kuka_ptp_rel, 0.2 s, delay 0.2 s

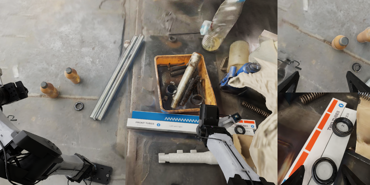R joints 7 86 40 -22 39 53, 303 -299 55, 37 -58 -72, -82 -57 3, 66. L joints 63 93 90 -62 13 24, 205 557 208, 39 27 -88, 59 -81 1, 85. Camera 49 16 820, 41 9 -91, 23 -97 0

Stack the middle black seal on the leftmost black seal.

R: PTP_REL {A1 0.09, A2 0.50, A3 -0.22, A4 0.96, A5 0.37, A6 0.38}
R: GRIP(66.3)
L: GRIP(84.7)
